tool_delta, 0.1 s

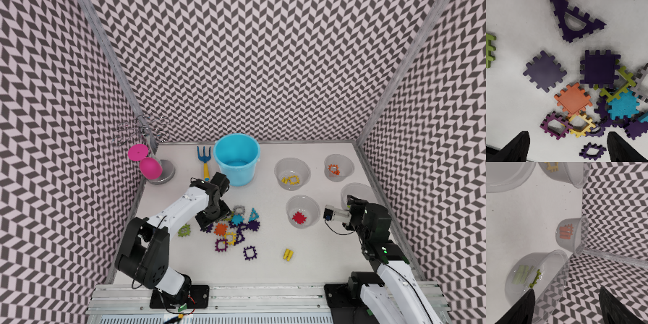R 391 736 381, 7 48 87, 3 -88 48, 63. L -118 806 346, 2 100 3, 83 -3 56, 77. Camera 892, -1 78 63, 100 1 0

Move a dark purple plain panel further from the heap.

R500500500500500500501 L517489523500500454502
